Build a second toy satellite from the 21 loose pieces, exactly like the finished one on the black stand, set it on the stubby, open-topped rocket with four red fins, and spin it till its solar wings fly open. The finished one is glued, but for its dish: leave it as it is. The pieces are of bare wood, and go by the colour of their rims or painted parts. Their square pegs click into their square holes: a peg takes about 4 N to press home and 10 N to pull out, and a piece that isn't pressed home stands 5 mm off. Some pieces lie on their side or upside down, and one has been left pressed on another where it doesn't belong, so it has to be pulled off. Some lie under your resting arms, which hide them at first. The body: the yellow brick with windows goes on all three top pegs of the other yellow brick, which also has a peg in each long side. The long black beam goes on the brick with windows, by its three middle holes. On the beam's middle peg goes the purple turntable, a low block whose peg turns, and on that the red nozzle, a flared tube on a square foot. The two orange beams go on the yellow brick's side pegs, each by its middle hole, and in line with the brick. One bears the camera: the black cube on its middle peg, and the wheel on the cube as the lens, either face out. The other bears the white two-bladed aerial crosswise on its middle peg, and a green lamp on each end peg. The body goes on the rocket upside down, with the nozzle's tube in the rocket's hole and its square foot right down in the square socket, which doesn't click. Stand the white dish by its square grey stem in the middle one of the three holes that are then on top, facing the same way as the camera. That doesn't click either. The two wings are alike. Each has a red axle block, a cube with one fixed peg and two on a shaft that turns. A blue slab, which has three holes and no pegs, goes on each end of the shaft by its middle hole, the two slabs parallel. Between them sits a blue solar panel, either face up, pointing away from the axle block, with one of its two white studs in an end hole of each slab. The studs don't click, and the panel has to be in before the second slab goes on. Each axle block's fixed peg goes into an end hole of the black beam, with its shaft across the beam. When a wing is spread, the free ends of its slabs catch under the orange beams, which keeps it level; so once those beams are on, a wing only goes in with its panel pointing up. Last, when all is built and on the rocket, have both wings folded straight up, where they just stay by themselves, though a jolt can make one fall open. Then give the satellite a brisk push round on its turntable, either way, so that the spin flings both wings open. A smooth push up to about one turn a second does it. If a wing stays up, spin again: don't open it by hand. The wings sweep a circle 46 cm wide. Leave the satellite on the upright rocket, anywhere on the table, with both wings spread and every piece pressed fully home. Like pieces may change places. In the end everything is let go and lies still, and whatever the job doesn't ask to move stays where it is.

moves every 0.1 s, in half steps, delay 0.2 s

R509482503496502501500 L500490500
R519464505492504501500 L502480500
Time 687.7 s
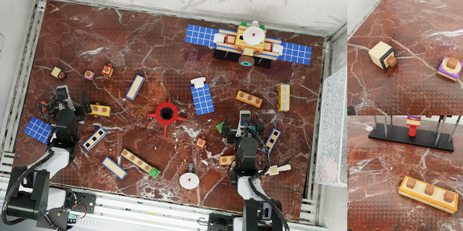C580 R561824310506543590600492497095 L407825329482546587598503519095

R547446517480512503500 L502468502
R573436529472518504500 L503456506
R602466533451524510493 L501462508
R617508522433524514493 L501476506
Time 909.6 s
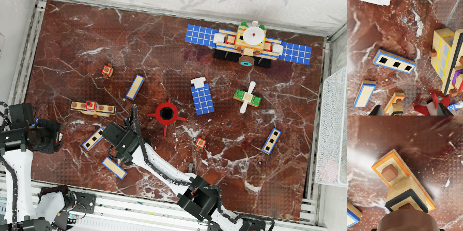C580 R471825276502600499595498532051 L410805290529594520514476596046

R500500510
R502500510
R502500510
R501500508
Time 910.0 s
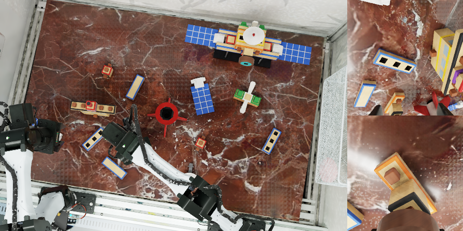C580 R471826276501600499595499532051 L410805290529594520514476596046

R501500508
R501500504
hold
hold
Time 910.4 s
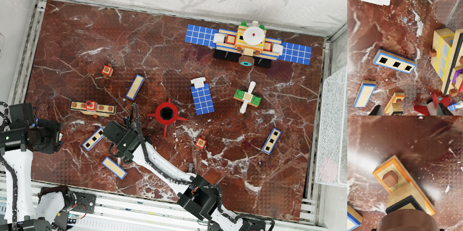C580 R471826278501600500595499532051 L410805290529594520514476596046

hold
R500504498
R502506498
R502510498500500498490
R504512497
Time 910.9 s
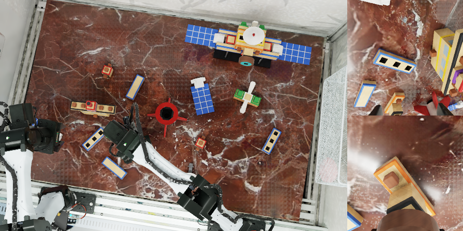C580 R471826278500600500595500533051 L410805290529594520514476596046

R502508498
R502506498
R502504498
R502504498
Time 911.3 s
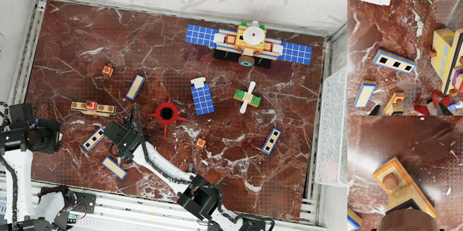C580 R471827277500600499595500533051 L410805290529594520514476596046

R502504498
R502504498
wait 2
R500506500
R500508502
R500506502
hold
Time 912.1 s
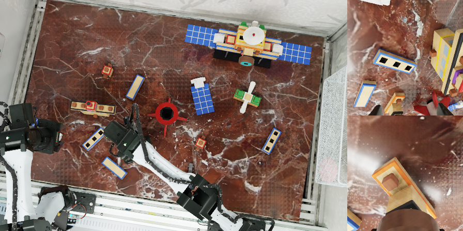C580 R471828277501600499595500533051 L410805290529594520514476596046

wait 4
R508520497497500496490
R513540492495500493490
R520558487492500487490
R526568482489500483490
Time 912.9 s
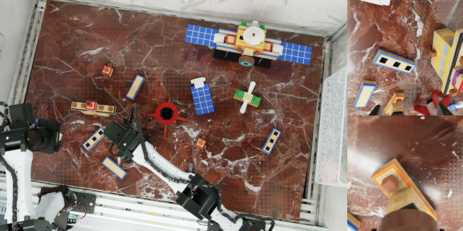C580 R471829277501600499595499533051 L410805290529594520514476596046

R526564482487500482490
R526564482487500482490
R518546487492500487490
R511530492495500491490
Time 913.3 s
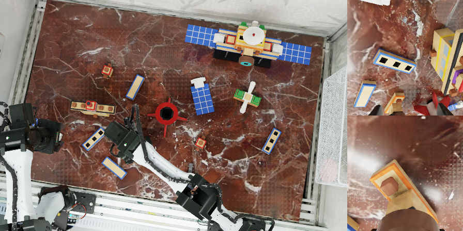C580 R471829277501600499595500533051 L410805290529594520514476596046

R506514497497500496490
R500498502502500500490
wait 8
R501498504502500500518
R501498504502500500518
R501498504502500500516
hold
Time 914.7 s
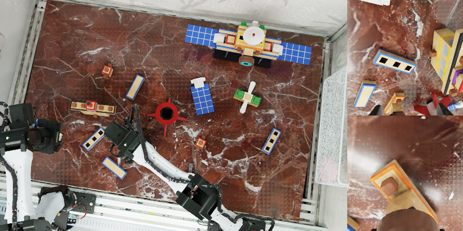C580 R471829277501600500595500533067 L410805290529594520514476596046

hold
hold
R500488498 L509506533492502499500
R497478496 L518510566482502499500
R497466496 L526516603472498500506
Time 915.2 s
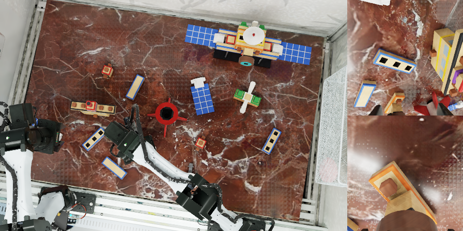C580 R471829278501600500595499533067 L410805290529594519514476596046

R495454497500500502500 L529518623468494503506
R495448495 L526518613473490506505
R499448492 L522516600477486508500
R500460490 L518518562481488507500
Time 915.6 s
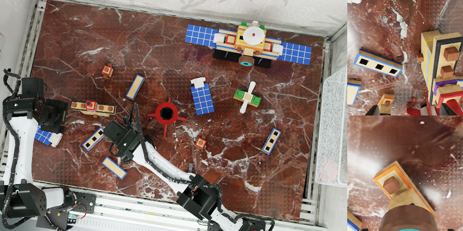C580 R470826278500600501595500533067 L415808309529595504516491598052

R502470490 L514520536485488506500
R503480491 L509518509488492504500
R501480494 L506514501492494503500
R499480494 L504514501494496503500
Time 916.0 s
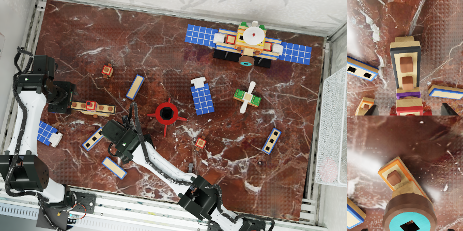C580 R471823278501600500594499533067 L417811318527596499511498599053

R497480496 L506516501
R495482497 L506516501
R498486498 L504516499
R498490498 L504516499
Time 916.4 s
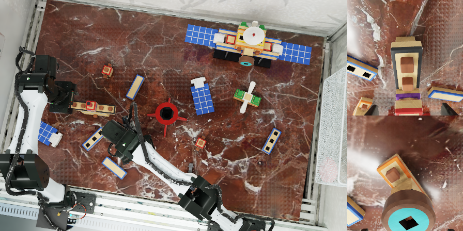C580 R471822277501600500594499533067 L418811318526596499510498599053

R500492498 L502516500
R500494500 L502514500
R498494500 L502514500
R498494500 L502514500
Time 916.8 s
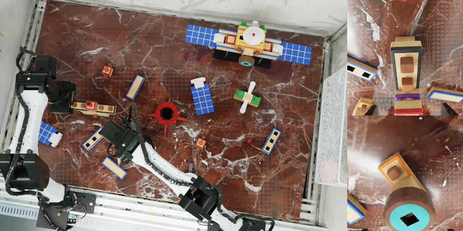C580 R471821277501600500595499533067 L418811318526596499510498600053

R498494500 L502510500
R498494500 L502506500
R498494500
R498496500
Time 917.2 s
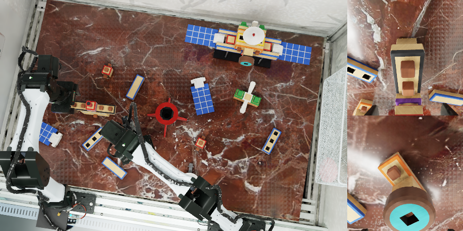C580 R471821277501600500595499533067 L418813318526597497510500600053

hold
hold
hold
L504514499
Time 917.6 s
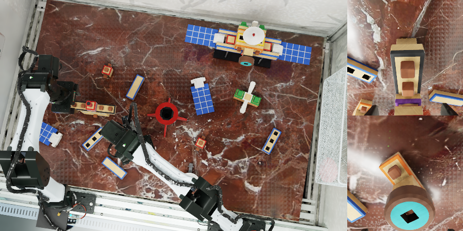C580 R471821277500600500595499533067 L418813318526597497510500600053

L508528499
L512544500
L513550504
L513548508
L512546512
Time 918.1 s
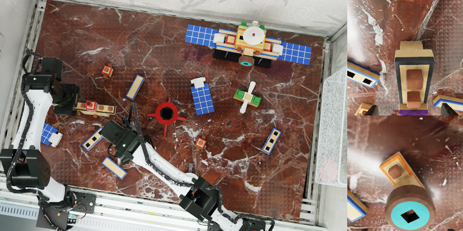C580 R470821277500600500595500533067 L420819316526597495510502599053

L510534515
L508524513
L504514512
L502506510
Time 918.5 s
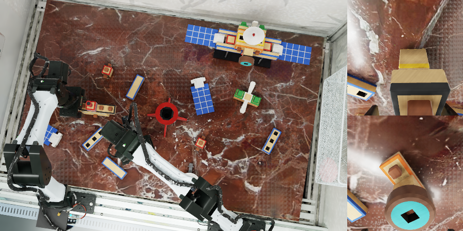C580 R470821277500600500595500533067 L421826316526597496510502599053

L501502506502500500494
L501500504500502500494
hold
hold
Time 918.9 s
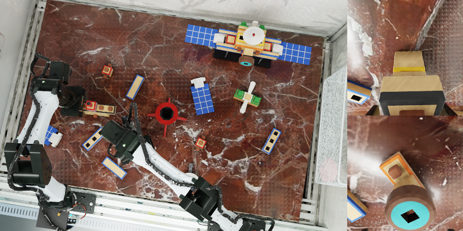C580 R470821277500600500595500533067 L422826317526597497510501600048

hold
L500496502
L500496502502502500493
L500496502502500500493
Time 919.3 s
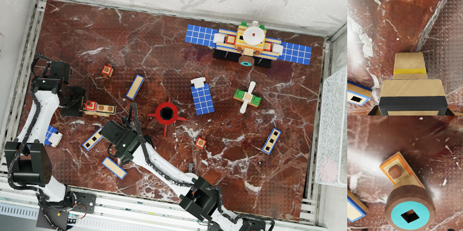C580 R470821277500600500595500533067 L422827317526597496510501600048

L500496502
L500496502
L500496502
L500496502
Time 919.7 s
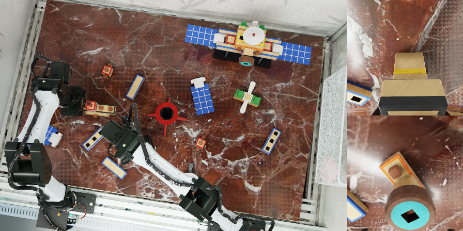C580 R470821277500600500595500533067 L422827317526597496510501600042

L500496502502500500460
L500496502502500500460
L500496502502500500470
L500496502502500500470
L500496502502500500470
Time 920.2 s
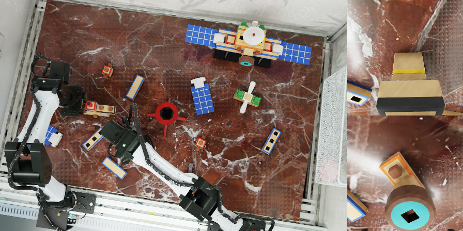C580 R470821277500600500595500533067 L421827317525597496510501600031

hold
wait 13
R507494503500512512500 L504468501503500495490
R513486508500528524500 L510436500507500493490
R517468507499542543500 L523416492518500487490
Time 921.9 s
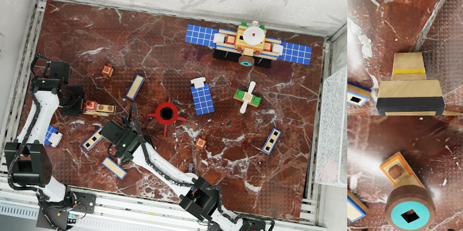C580 R470821277500600500595500532067 L421826317525597497510500600031

R514446514501554559500 L535414480526500482490
R503434518501558573500 L558426467536502470490
R495430517500558579500 L573444462545504461490
R489430518497556585500 L586452468553508453490
